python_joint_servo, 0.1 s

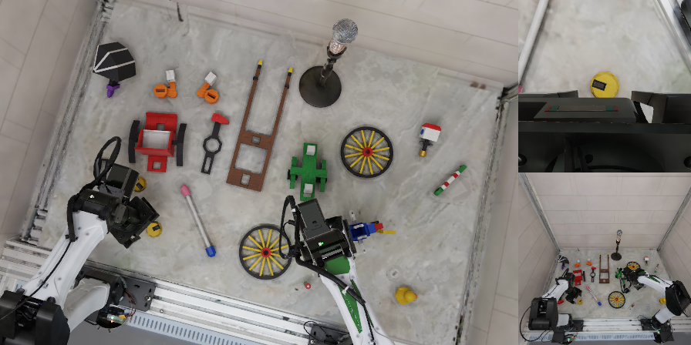R joints 34 94 63 -62 30 -85, 272 -222 97, 25 -43 -87, -87 -50 0, 32. L joints -1 78 42 -60 14 -62, 172 263 56, -12 -24 -96, -87 49 -1, 60. Camera 236 -15 1139, 13 3 -99, 24 -97 0
right.servo_j([0.590, 1.636, 1.103, -1.076, 0.515, -1.487])
right.gripper.move(0.032)
left.servo_j([-0.016, 1.365, 0.736, -1.055, 0.238, -1.076])
left.gripper.move(0.060)

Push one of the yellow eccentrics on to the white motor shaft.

right.servo_j([0.588, 1.645, 1.078, -1.046, 0.516, -1.489])
right.gripper.move(0.019)
